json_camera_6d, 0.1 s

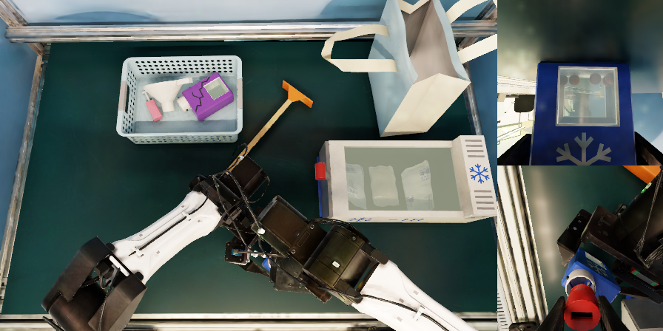R 57 176 664, -24 27 93, 9 -95 30, 30. L 60 185 755, 65 65 40, 60 -76 25, 92. Camera 853, -1 -29 -96
{"right": {"position": [0.057, 0.176, 0.664], "rotation": [-0.967, -0.155, -0.201, 0.090, -0.950, 0.299], "gripper": 0.030}, "left": {"position": [0.060, 0.185, 0.755], "rotation": [-0.463, -0.074, 0.883, 0.601, -0.759, 0.252], "gripper": 0.092}}

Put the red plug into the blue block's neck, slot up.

{"right": {"position": [0.058, 0.176, 0.664], "rotation": [-0.967, -0.156, -0.200, 0.092, -0.950, 0.298], "gripper": 0.000}, "left": {"position": [0.064, 0.184, 0.757], "rotation": [-0.459, -0.086, 0.884, 0.599, -0.765, 0.236], "gripper": 0.092}}
